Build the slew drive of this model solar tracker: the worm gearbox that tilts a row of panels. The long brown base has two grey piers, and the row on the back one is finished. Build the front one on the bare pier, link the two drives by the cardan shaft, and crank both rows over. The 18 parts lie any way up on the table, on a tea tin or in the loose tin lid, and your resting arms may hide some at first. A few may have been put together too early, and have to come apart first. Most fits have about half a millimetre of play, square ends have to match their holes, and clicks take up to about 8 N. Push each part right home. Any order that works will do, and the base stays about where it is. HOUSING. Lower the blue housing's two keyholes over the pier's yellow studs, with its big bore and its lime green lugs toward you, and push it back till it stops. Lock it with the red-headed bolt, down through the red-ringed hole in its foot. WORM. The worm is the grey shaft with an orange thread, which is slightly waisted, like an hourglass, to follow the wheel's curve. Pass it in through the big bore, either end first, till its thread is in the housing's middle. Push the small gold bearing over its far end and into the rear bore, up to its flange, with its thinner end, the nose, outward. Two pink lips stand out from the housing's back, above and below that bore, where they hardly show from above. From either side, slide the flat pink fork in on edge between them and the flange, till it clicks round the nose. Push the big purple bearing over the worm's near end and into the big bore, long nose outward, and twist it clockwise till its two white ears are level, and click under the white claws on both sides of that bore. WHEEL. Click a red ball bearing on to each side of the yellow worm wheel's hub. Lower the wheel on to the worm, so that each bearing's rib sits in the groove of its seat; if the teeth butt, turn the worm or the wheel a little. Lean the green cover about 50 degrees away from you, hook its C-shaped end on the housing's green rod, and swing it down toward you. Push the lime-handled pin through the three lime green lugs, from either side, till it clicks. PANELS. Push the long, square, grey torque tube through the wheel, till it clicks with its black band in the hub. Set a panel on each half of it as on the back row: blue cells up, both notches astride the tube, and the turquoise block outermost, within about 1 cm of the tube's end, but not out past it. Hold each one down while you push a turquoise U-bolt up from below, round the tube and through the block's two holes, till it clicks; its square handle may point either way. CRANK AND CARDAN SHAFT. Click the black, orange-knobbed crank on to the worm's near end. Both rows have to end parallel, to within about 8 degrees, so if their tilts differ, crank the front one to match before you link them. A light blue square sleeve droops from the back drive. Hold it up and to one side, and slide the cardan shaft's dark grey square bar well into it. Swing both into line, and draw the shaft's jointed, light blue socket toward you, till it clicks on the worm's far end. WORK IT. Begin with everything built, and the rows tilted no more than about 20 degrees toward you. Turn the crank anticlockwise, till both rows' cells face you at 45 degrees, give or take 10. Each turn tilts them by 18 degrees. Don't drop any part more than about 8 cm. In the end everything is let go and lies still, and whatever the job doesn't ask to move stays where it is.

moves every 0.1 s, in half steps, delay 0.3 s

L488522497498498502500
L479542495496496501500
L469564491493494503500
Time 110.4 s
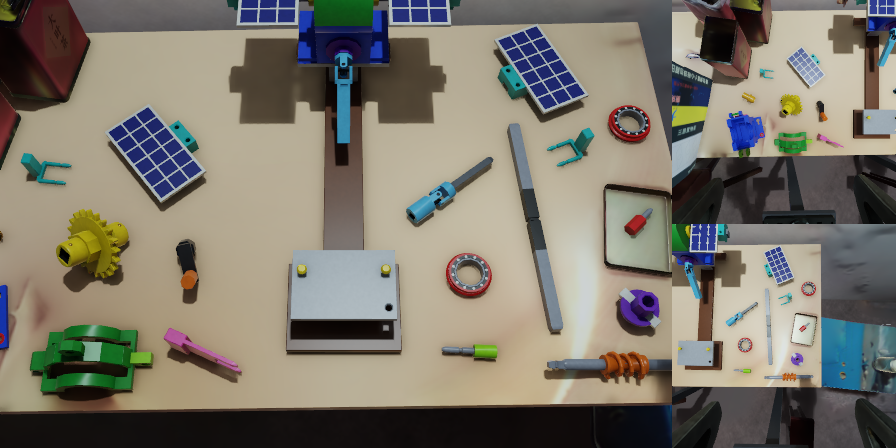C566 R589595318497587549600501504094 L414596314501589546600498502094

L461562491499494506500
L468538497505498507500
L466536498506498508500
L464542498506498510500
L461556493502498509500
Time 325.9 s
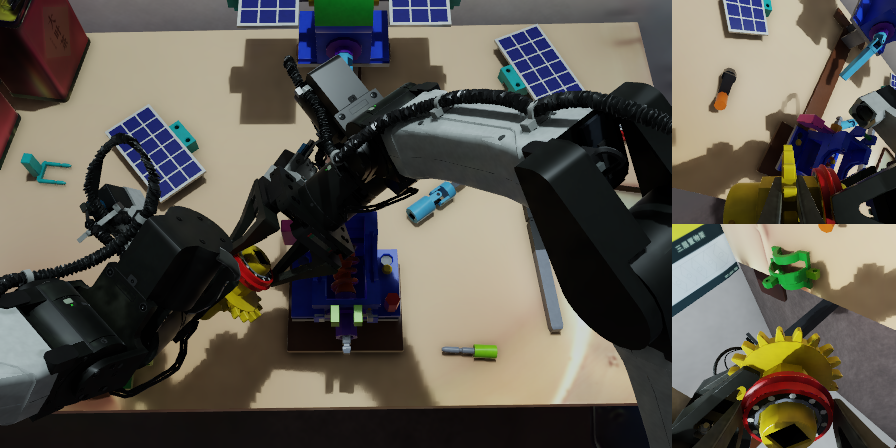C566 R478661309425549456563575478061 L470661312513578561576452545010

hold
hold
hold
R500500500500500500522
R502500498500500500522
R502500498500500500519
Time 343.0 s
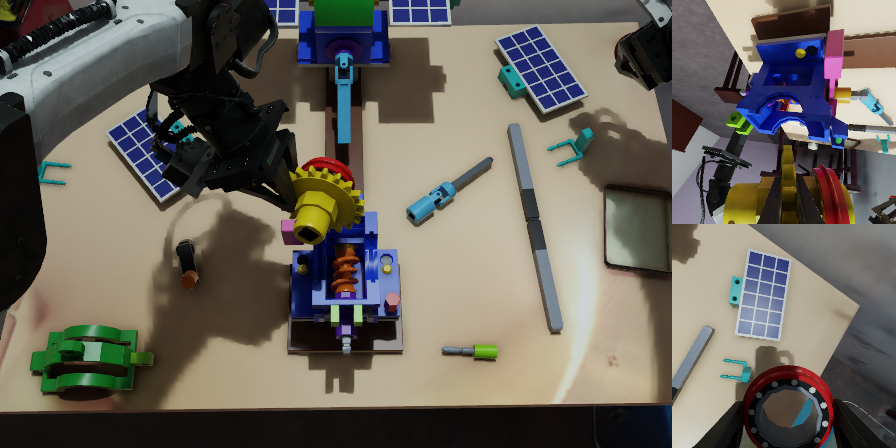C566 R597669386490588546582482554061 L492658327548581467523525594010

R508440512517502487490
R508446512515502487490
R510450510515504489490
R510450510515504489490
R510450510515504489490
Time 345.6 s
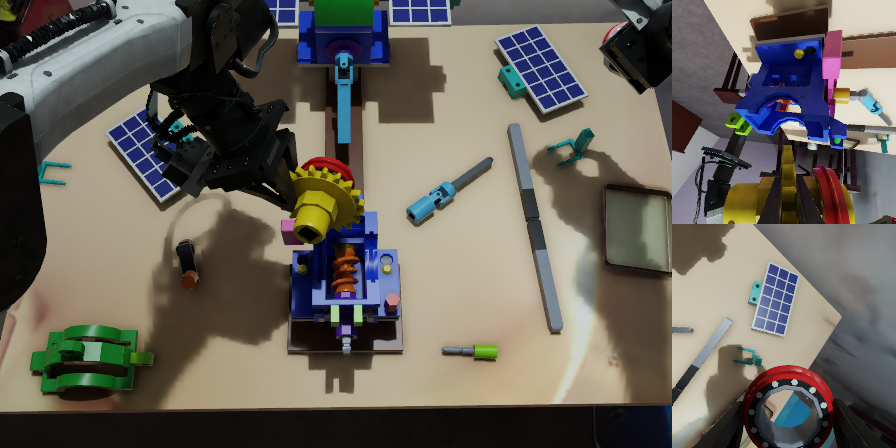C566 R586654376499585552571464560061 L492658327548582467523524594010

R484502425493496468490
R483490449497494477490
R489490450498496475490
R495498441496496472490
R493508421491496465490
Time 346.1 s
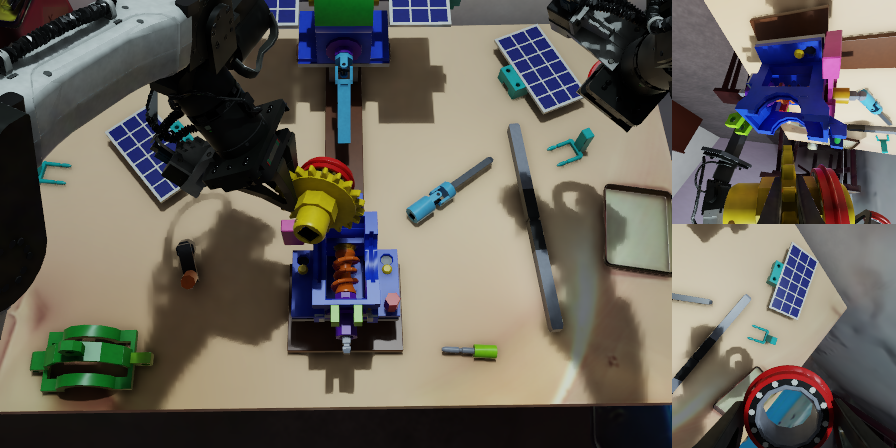C566 R580655363509587549561457566061 L492658327548582467523524594010

R495502441496496474490
R485492449500494473490
R479486446503492470490
R473486437504490466490
R455478447511488470490
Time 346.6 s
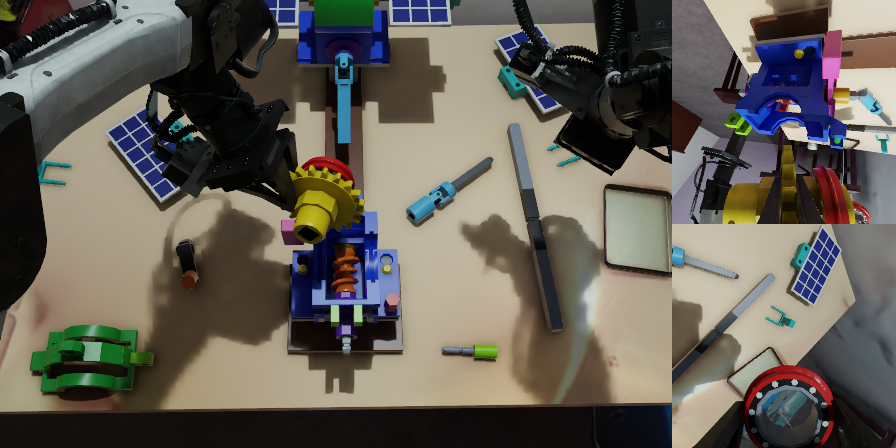C566 R575656351518587546550452572061 L492658327548582467523524594010

R452468458516488473490
R448464468520488476490
R471468481518496484490
R470466489519498488490
R461462489522498493490
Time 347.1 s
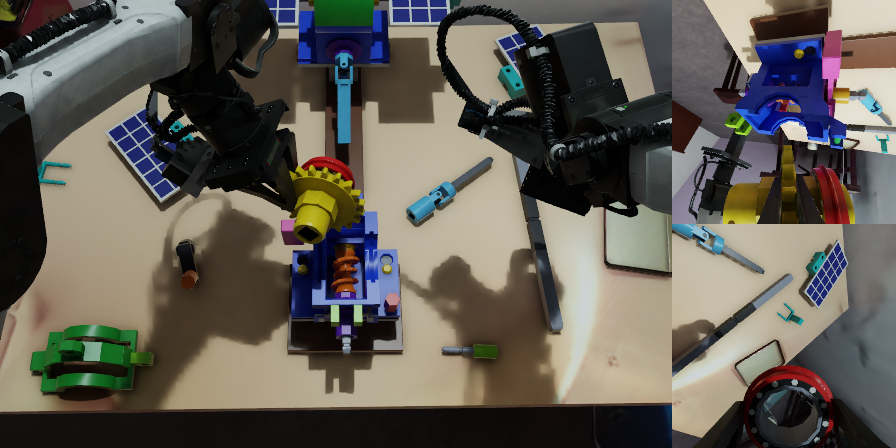C566 R563655340525582551531443576061 L492658327548582467523524594010

R447456488524496493490
R457464490519496496490
R461462493521498499490
R456458494522498503490
R442448493526496504490
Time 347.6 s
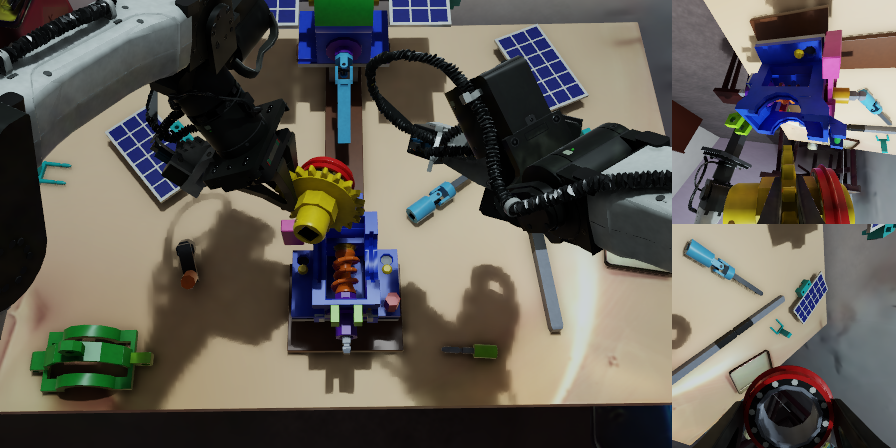C566 R551650336523575562520434573061 L492658327548582467523524594010

R454456496521498505490
R456452496523500507490
R451448497524500510490
R436438494526496512490
R447444498522498511490
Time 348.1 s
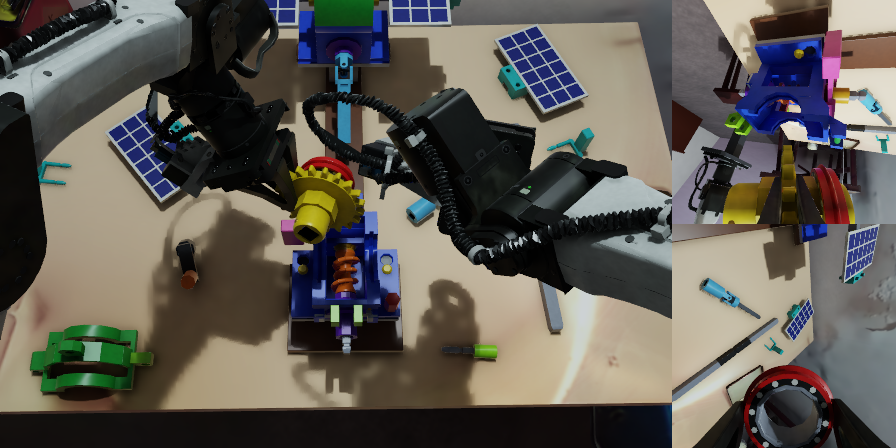C566 R539646333517570569514429569061 L492658327548582467523524594010

R447440498524498512490
R444438495526498514490
R429436486527494514490
R446442494524498514490
R446442492524498514490
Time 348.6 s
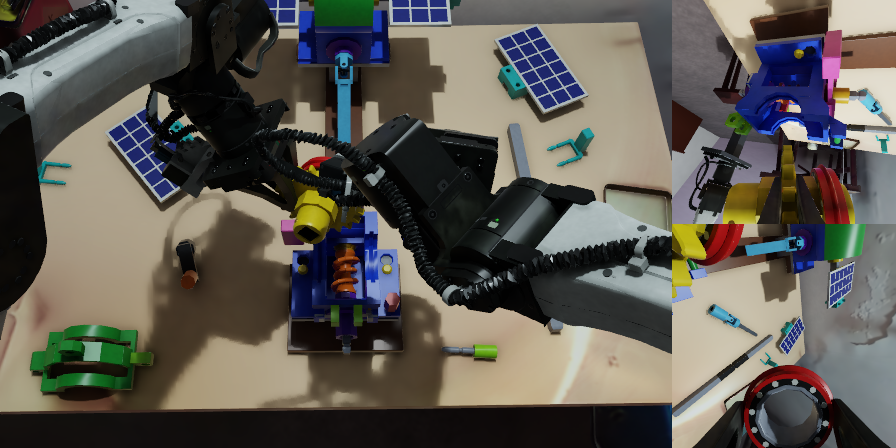C566 R528642329509565575511424564061 L492658327548582467523524594010

R443444487526498514490
R442448485524498514490
R432454476524494512490
R433462477524494510490
R448470484523498507490
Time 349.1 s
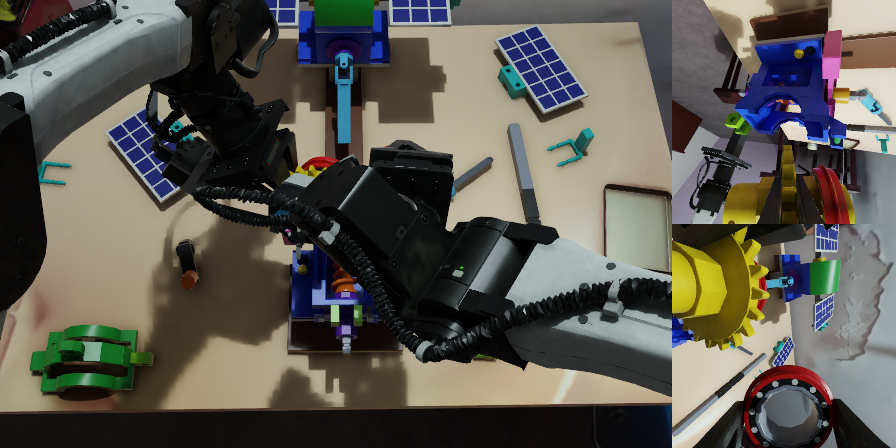C566 R515637323499558581508419558061 L492658327548582467523524594010

R449488482522496501490
R448506478524496495490
R461508483520498492490
R469522485519498488490
R480530487520500482490
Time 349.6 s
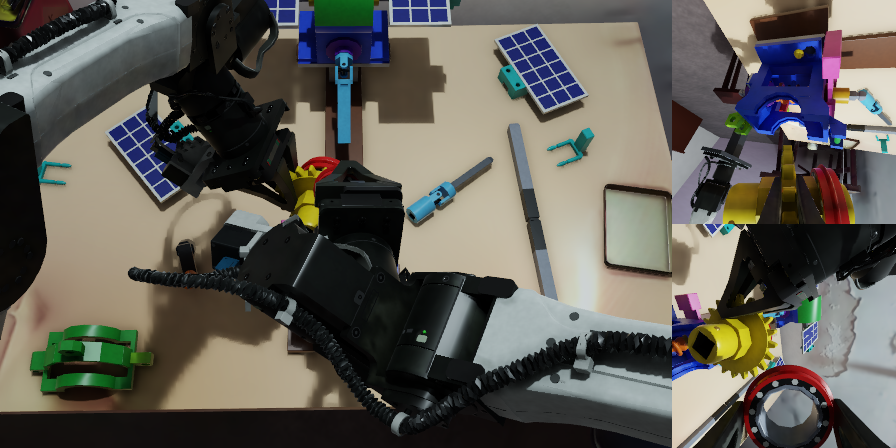C566 R503634316489549586506414550061 L492658327548582467523524594010

R485544486522498476490
R486554480520496474490
R496538491517500479490
R498528498516502483490
R500524500518502486490
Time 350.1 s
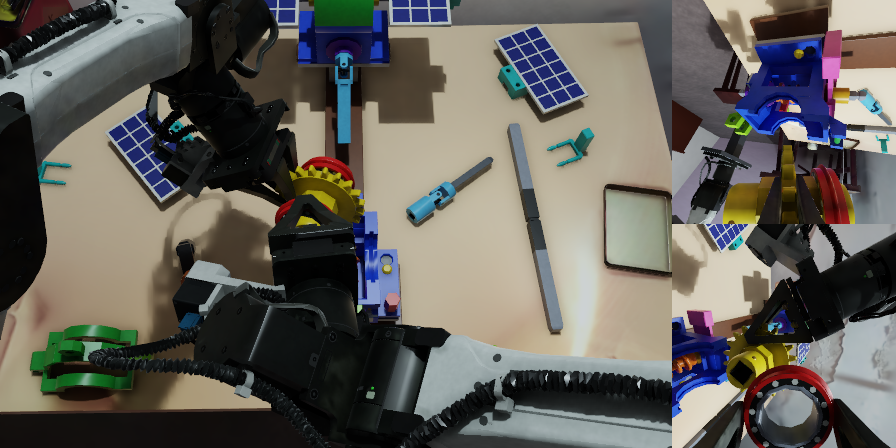C566 R495639311486542589495409542061 L492658327548582467523524594010

R502532498516502483490
R505532497514502483490
R507526506511502486490
R510518510510504490490
R513520515510504490490
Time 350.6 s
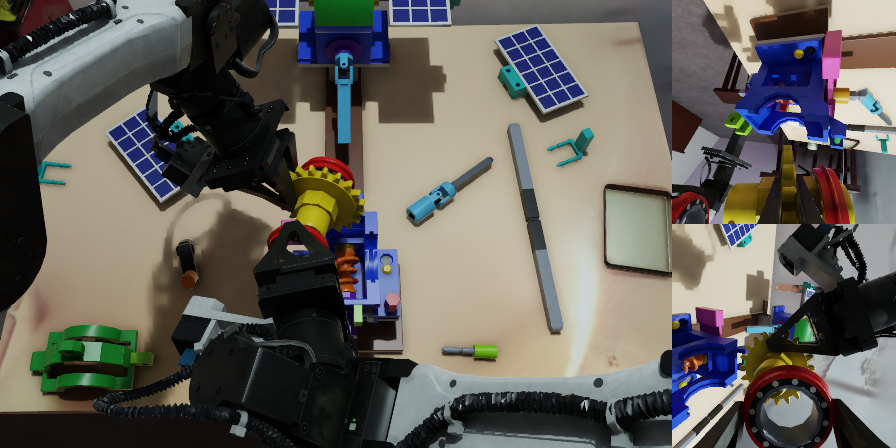C566 R493646308486538591485408536061 L492658327548582467523524594010

R514522518510504490490
R514524518509504490490
R514520518508506492490
R514514518508508494490
R517512516506508493490
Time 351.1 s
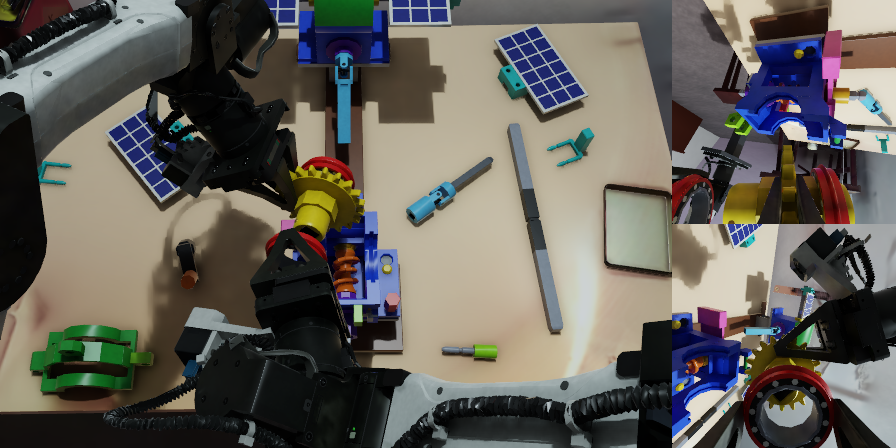C566 R492649308484535592481407532061 L492658327548582467523524594010

R519512515506508493490
R519512515504510493490
R519512515504510493490
R519512515504510493490
R516510512503508495490
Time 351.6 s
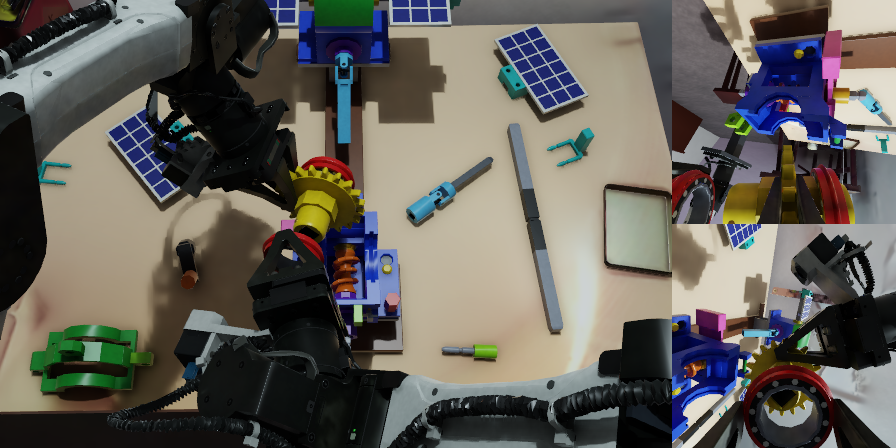C566 R491649309483534593480407530061 L492658327548582467523524594010

R511504507503506497490
R505500503
hold
hold
hold
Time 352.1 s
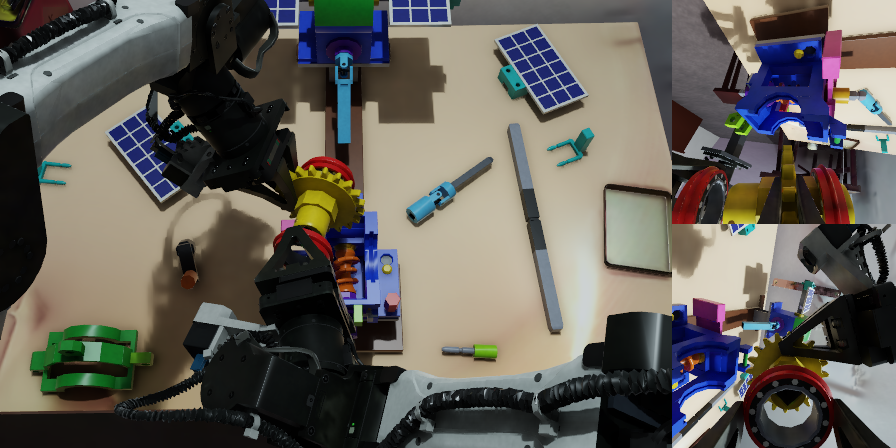C566 R494651310488533594478407530061 L492658327548582467523524594010

hold
R499502504498498502490
R498504508
R498504510
R496506509498494502490
R494506507496494501490
R493508505496492501490
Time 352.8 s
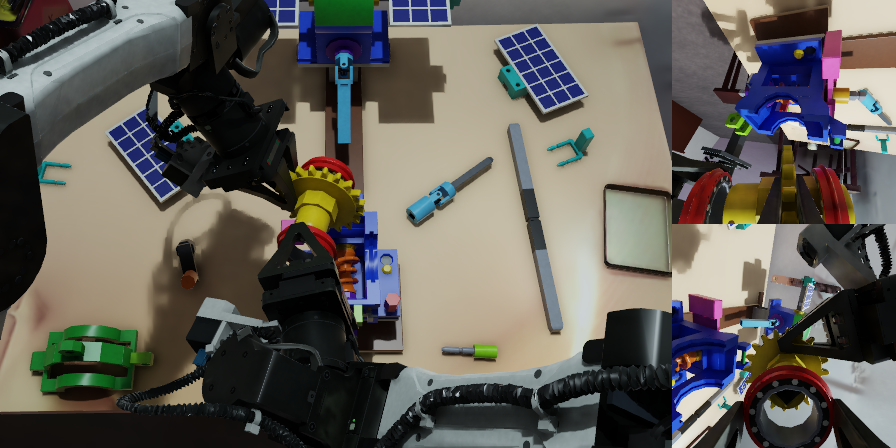C566 R495650312490532594478407529061 L492658327548582467523524594010

R490508500496492501490
R488510497496492501490
R491510496496492501490
R491510496494492501490
R490510498494492501490
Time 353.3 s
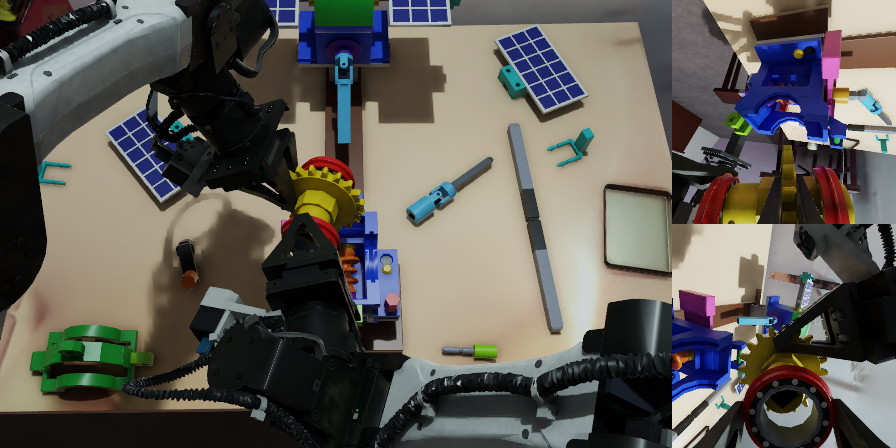C566 R495650314491531595479407529061 L492658327548582468523524594010

R492510498494492501490
R492508498496494501490
R494506499
R496502499
hold
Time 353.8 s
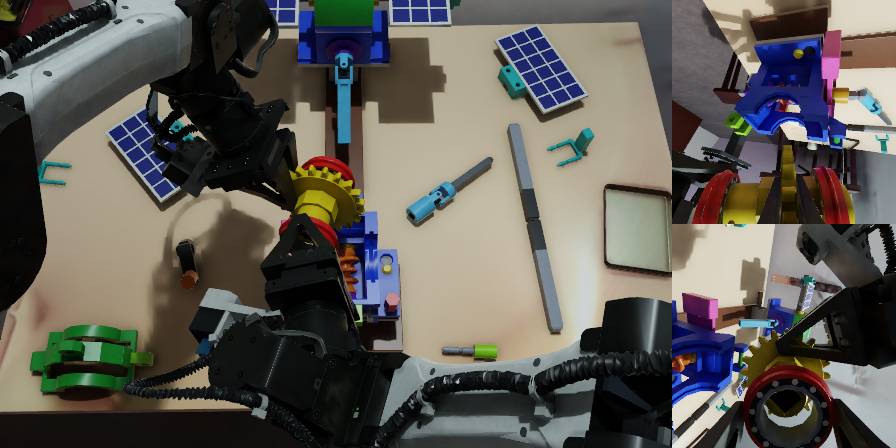C566 R495651314489533594478407530061 L492658327548582468523524594010

R500500502
R502500502
R501500504
R501500504
R501502504
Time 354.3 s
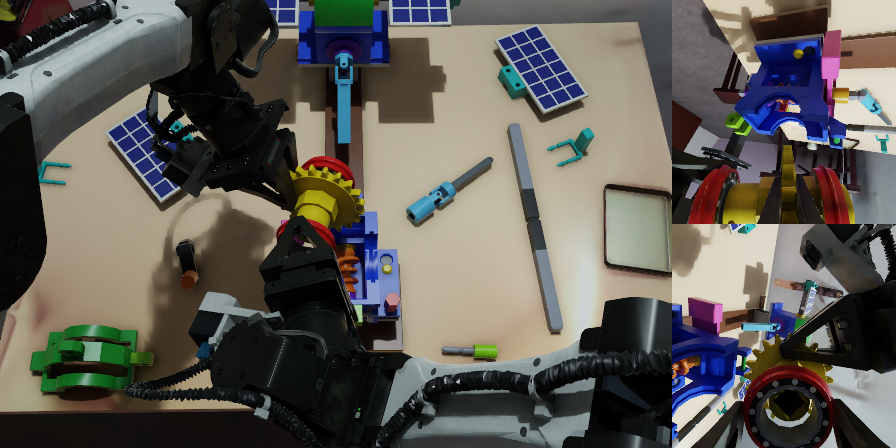C566 R494652313487534593478407530061 L492658327548582468523524594010

R501502504
R501502504
R503502505
R502502502
hold
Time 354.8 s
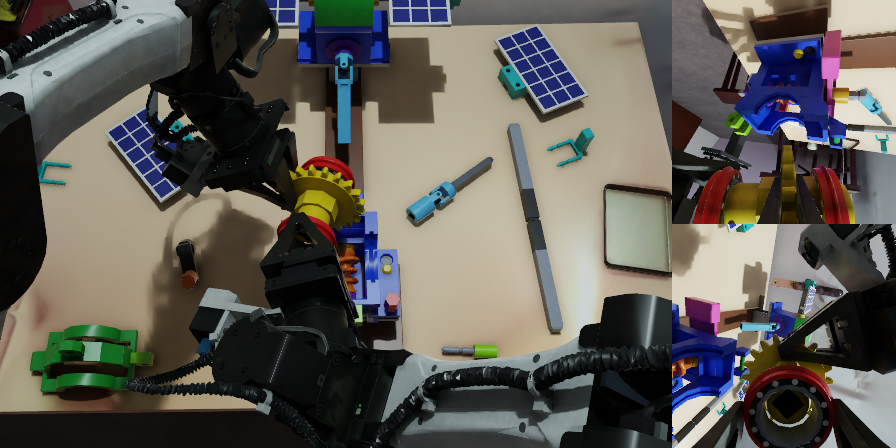C566 R494651314487533593478407530061 L492658327548582468523524594010

hold
hold
R503502507 L498500498
R506504512 L499498496
R508506518 L499498496
R509506523 L499498494
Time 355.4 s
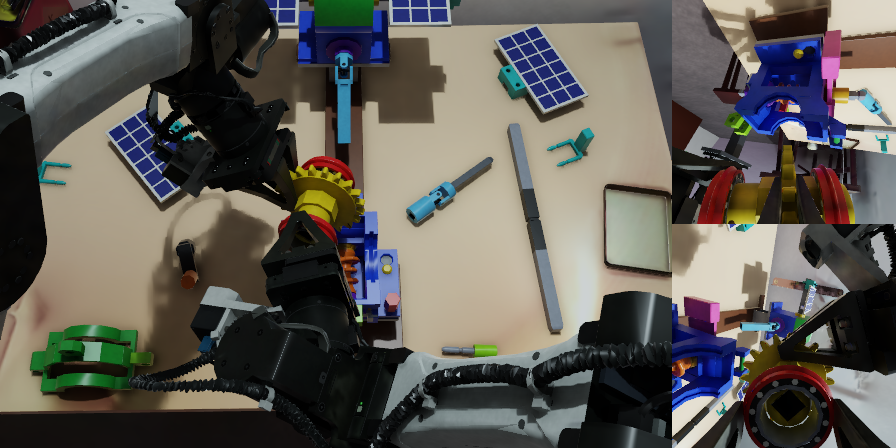C566 R495652315487533593478407530061 L492658327548582468523524594010

R514508530500504498490 L499498485494502501491
R519508535501506496490 L497496477490502500491
R522506528501508496490 L497496469487504501491
R526504520503510495490 L497494460484504500491
R522502513501510494490 L496494462485504501491
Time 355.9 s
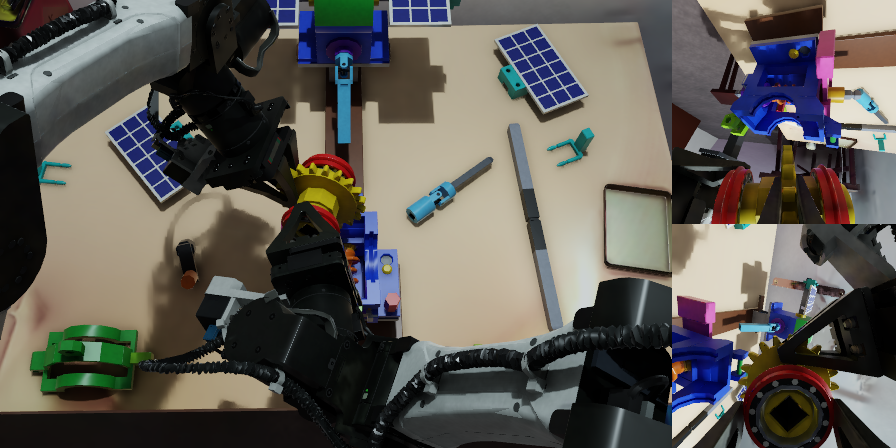C566 R496653318487534593479407530061 L492658328548582469523523595010

R522502513501510494490 L496496462485504501491
R522502511501510494490 L496496462485504501491
R522502511501508494490 L496496462485504501491
R517502508501506494490 L494496470487504501491
R511502505501506496490 L495496476489502502491
R508502502501504496490 L496498483491502502491
R506502501 L495498485494502501491
R502500498500500498490 L494498488496500501491
R497500495 L495500495
R497500493 L495500497498500502491
R497500493 L495498497
R497500495 L495500497
R497500495 L495500497
R497500495 L495500495
R497500495 L495500495
R497500495 L495498495
L497500495
L497500495
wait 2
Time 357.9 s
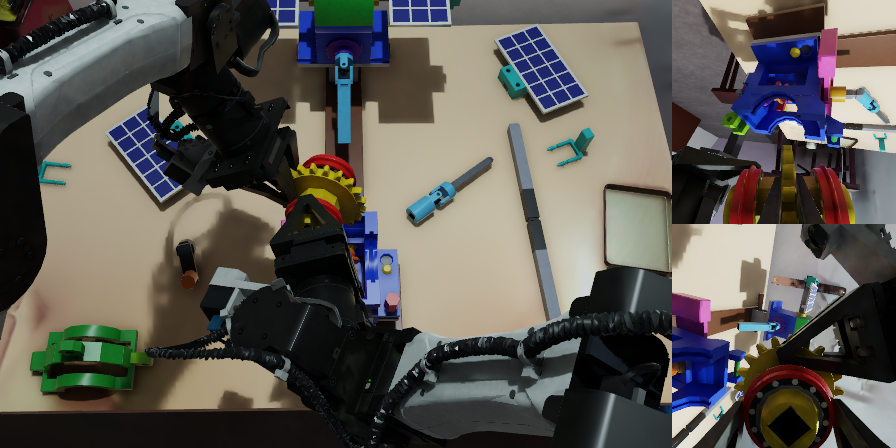C566 R496653320487533593479407530061 L492658327548582468523523595010

hold
hold
hold
hold
R502500500500498502522
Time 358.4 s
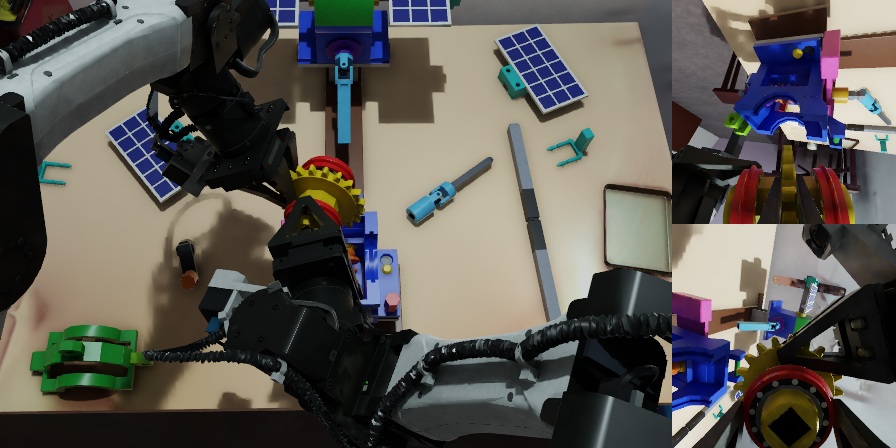C566 R496653320488533594478407530061 L492658327548582468523524594010

R504500501500498502522
R504500501500498502519
L503500507
R505496489 L504500509
R506492475 L504500509
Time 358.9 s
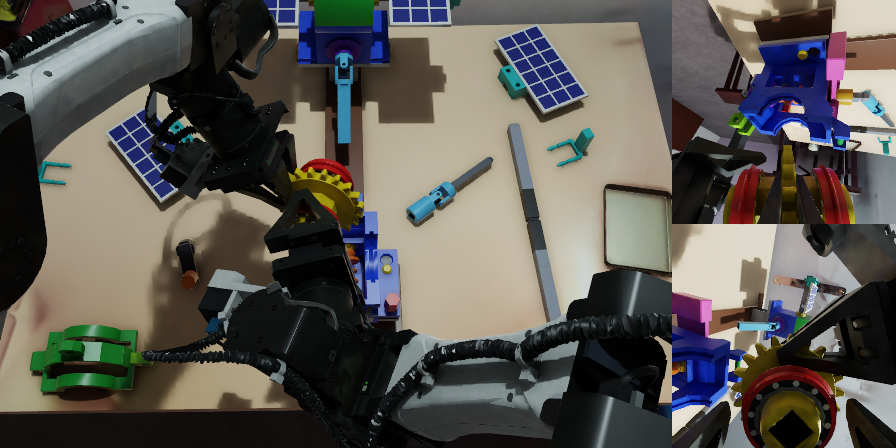C566 R496653319488533594478407530081 L491658326547581466523526594010

R508484455 L504500509
R510474439 L504500509
R516456430498500508500 L504500509
R527450426495504511500 L505500507
R552452462485512519500 L505500507
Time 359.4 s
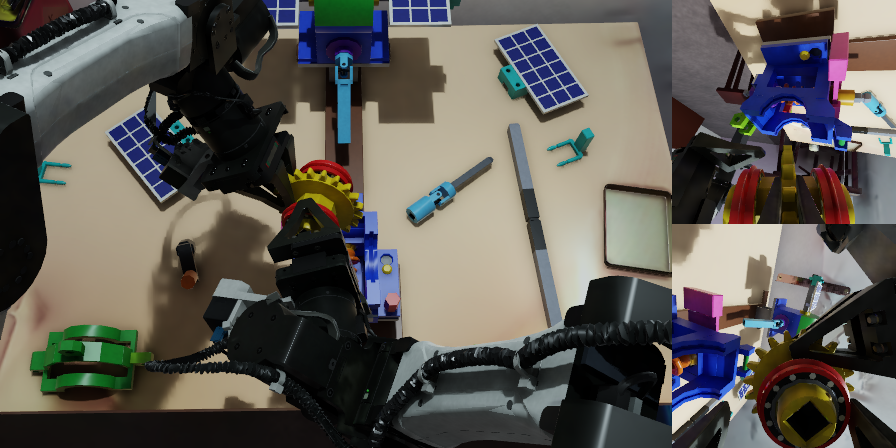C566 R497654316489534593476408531081 L491658326547581466523526594010

R571460496476518523500 L505500507
R586474519467520527500 L503500505
R588488528460520530500
R583500521458518531500
R575506511458514533500
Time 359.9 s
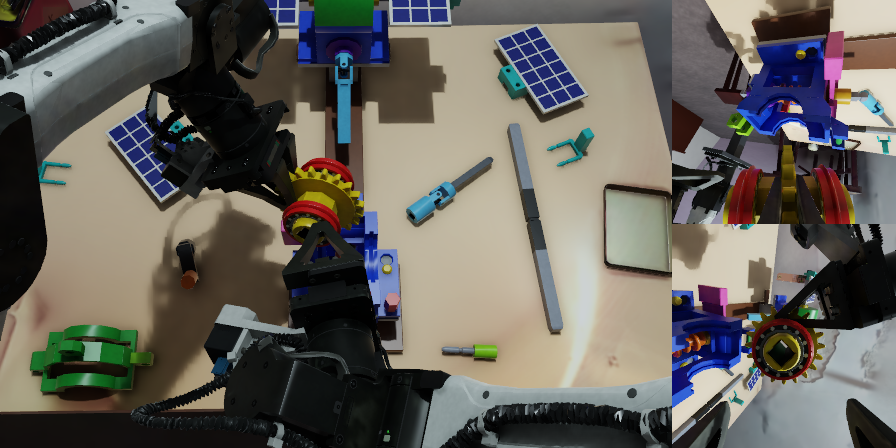C566 R502646308489538592486408537082 L492658327547582467523525594010

R572510506456514533500
R573512504456514533500
R569514505454516533500
R567516503454516533500
R564516500454516533500
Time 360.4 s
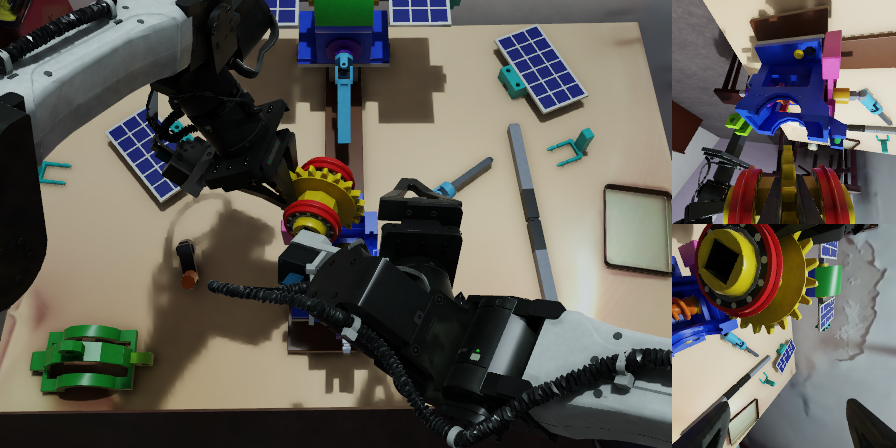C566 R520643316497555583510417555082 L492658327548582467523524594010

R558510499455514535500
R549500499457514537500
R543490500459514538500
R537482498462514541500
R534482493464514543500
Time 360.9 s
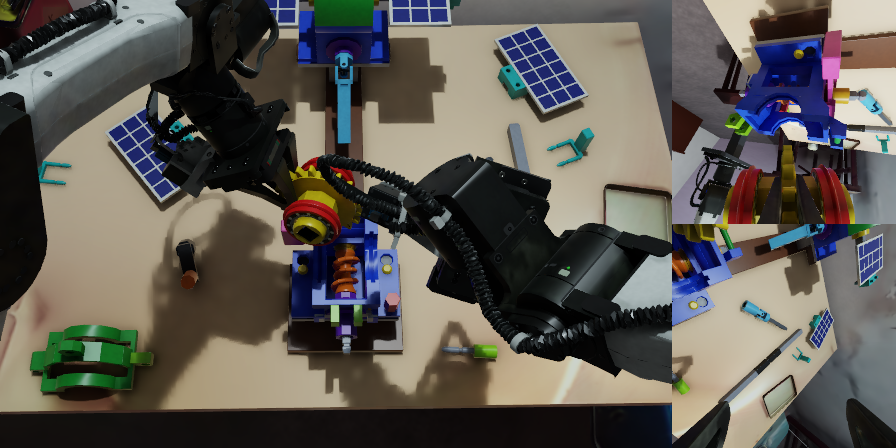C566 R538648320502575566532437571082 L492658327548582467523524594010

R535480490463514545500
R533476491465514545500
R529468490469514548500
R525468489470512551500
R523470487472512551500
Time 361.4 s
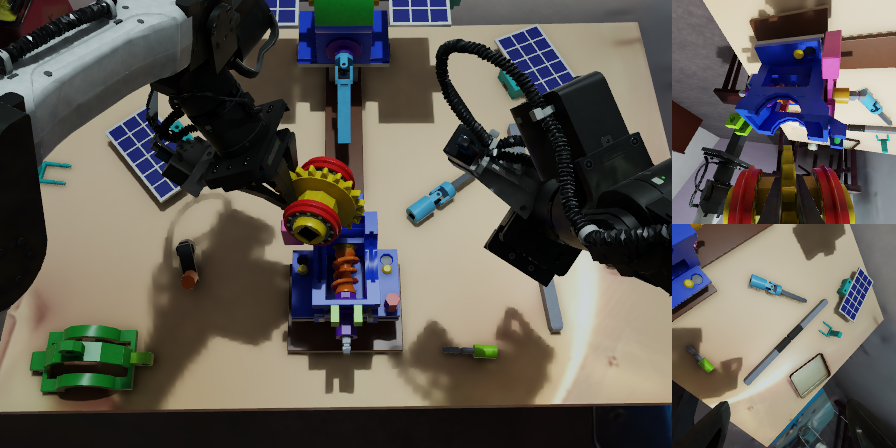C566 R553649322499589546556462574082 L492658327548582467523524594010

R522470486474512553500
R520468486478510552500
R517464489484508554500
R509460490489506551500 L500496500504504501491
R504458493493504548500 L502490498507506504491
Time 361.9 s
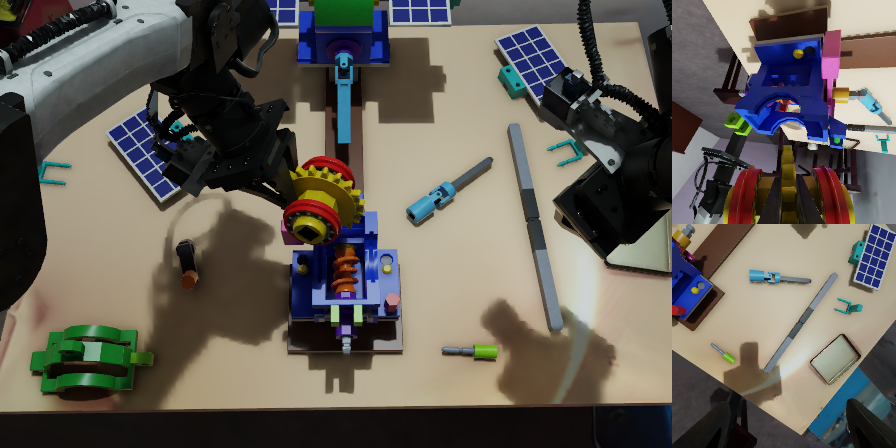C566 R566645323485593533576489564082 L492658327548582468523524594010

R487464493497496538500 L502490500507506504491
R475472494500490529500 L500488498509510504491
R468478495503488521500 L501484496513514507491
R470478495504488517500 L501482494516516510491
R474478498505490515500 L500478492518518510491
